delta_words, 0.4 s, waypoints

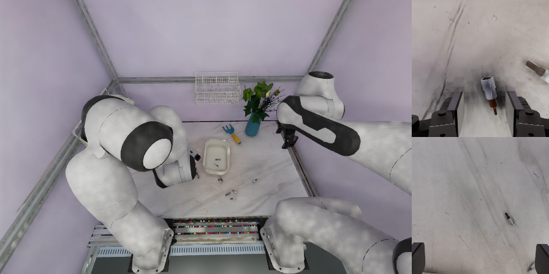R 356 574 455, 0 100 1, 0 1 -100, 85. L -103 869 427, 6 99 10, 81 1 -59, 34. Camera 893, 0 77 63, 100 0 0

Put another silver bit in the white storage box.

L right 7 down 2 away 6 tipright 1 close 1
